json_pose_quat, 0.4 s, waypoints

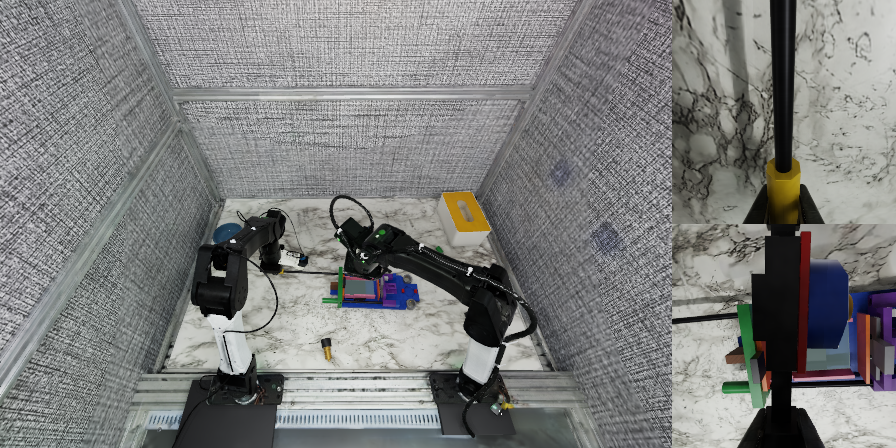R 286 -8 159, 27 13 -95, -15 -97 -17, 18. L 356 268 50, 1 6 -100, -100 4 -1, 16. Camera -138 52 897, 64 0 -77, 0 -100 -1
{"right": {"position": [0.286, -0.008, 0.159], "rotation": [0.076, -0.985, 0.085, -0.130], "gripper": 0.018}, "left": {"position": [0.356, 0.268, 0.050], "rotation": [0.024, -0.694, 0.720, 0.017], "gripper": 0.016}}

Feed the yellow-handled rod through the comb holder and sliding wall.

{"right": {"position": [0.231, 0.013, 0.085], "rotation": [0.026, -0.990, 0.024, -0.136], "gripper": 0.000}, "left": {"rotation": [0.024, -0.693, 0.720, 0.017], "gripper": 0.000}}
